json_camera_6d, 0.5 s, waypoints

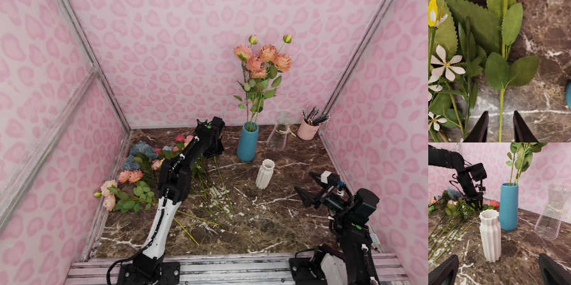R 341 147 743, -63 -53 56, 77 -50 40, 91. L -3 62 995, 8 43 90, 95 -30 6, 29. Camera 876, -1 -63 -77
{"right": {"position": [0.341, 0.147, 0.743], "rotation": [-0.065, -0.687, -0.724, 0.771, -0.495, 0.401], "gripper": 0.091}, "left": {"position": [-0.003, 0.062, 0.995], "rotation": [-0.298, -0.852, 0.429, 0.951, -0.303, 0.060], "gripper": 0.029}}

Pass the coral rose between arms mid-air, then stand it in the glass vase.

{"right": {"position": [0.341, 0.147, 0.743], "rotation": [-0.065, -0.686, -0.725, 0.769, -0.497, 0.401], "gripper": 0.092}, "left": {"position": [0.003, 0.079, 1.029], "rotation": [-0.288, -0.846, 0.449, 0.954, -0.295, 0.056], "gripper": 0.030}}
